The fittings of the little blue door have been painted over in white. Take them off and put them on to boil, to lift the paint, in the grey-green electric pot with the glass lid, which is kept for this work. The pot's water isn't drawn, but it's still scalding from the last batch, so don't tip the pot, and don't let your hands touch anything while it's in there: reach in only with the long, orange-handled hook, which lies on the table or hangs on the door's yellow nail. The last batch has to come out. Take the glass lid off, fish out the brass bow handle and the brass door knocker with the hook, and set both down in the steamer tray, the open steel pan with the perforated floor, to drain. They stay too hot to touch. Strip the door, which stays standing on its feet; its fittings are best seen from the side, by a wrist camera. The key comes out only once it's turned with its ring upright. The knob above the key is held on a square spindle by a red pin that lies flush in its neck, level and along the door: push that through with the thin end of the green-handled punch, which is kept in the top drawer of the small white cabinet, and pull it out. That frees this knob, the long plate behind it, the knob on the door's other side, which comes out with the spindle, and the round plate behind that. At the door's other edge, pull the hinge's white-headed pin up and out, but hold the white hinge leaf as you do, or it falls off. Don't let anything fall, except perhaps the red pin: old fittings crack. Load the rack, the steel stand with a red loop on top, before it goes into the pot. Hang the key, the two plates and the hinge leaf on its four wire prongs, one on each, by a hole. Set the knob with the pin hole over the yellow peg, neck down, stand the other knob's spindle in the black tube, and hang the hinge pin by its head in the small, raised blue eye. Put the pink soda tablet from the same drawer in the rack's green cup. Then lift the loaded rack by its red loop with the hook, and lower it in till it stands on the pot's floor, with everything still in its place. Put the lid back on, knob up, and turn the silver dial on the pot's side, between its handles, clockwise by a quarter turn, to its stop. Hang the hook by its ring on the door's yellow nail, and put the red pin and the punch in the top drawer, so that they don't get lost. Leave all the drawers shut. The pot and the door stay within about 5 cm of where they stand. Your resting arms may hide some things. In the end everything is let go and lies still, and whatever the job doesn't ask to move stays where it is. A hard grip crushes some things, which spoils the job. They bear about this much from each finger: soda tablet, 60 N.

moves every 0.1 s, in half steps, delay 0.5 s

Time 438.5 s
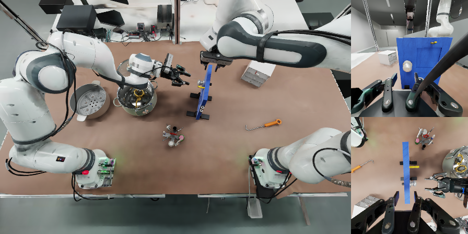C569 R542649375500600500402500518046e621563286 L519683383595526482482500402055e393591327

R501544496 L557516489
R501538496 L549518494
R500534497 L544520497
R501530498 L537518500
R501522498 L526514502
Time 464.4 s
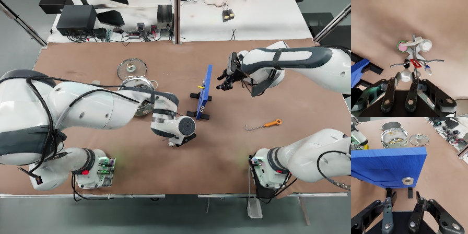C569 R559681374447584510520500598058e632560278 L494712318484595528413500451038e414573283

L504518501
L504516501
L506512499
L507506500
L506500499
L506498499
L504498501
L504498501
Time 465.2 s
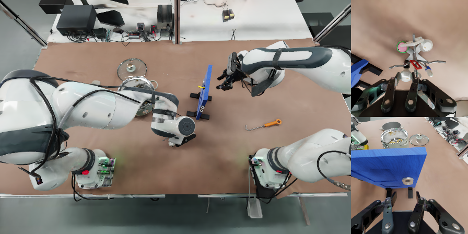C569 R559681374447584510520500598058e632560278 L494714318484595528413500451038e415574283

L504498501
L504498501
L504498501
L504498501
L504498501
L504498501
L504498501
L503498500
L503498500
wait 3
L501498498500502500514
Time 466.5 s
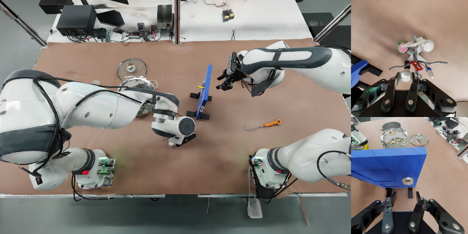C569 R558681374447584510520500598058e632560278 L494715319484595527413500451038e416574283

L501498498500502500508
L501498498500502500508
hold
L495502496
L494502495
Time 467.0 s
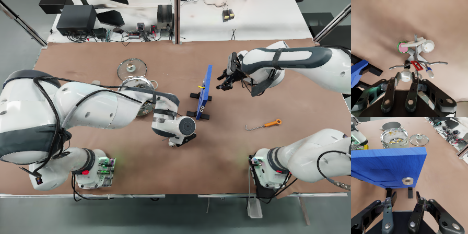C569 R558681374447584510520500598058e632560278 L495714319484595527413500451038e416574284

L494502495
L494502495
L494502495
L494502495
